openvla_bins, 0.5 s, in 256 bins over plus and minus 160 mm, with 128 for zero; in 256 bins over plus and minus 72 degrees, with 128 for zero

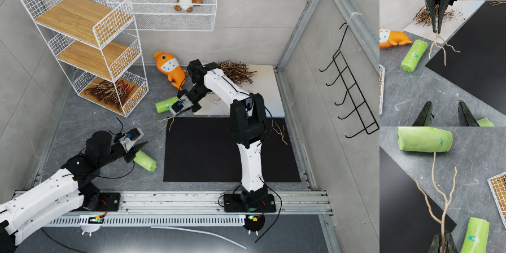R -52 -57 904, -63 58 51, -64 -76 7, 4. L -183 51 832, 65 -32 68, 58 79 -18, 31. Camera 891, 3 -51 -86

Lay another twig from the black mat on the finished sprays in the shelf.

128 128 128 128 127 128 0 163 108 150 128 128 127 92
